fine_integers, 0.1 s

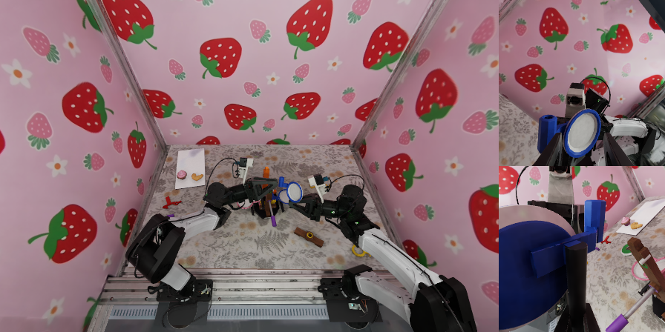R 225 -89 255, 20 98 -7, 75 -20 -63, 11. L 265 -17 322, 12 -95 29, -72 12 68, 39. Camera -118 62 886, 63 0 -78, -1 -100 -1
22505,-8867,25509,-16044,-5745,-8314,1116,26489,-1670,32161,12477,-4191,7719,3943

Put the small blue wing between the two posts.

21645,-8592,27522,-15318,-5006,-8755,0,26393,-1753,31891,12529,-4228,7676,3858
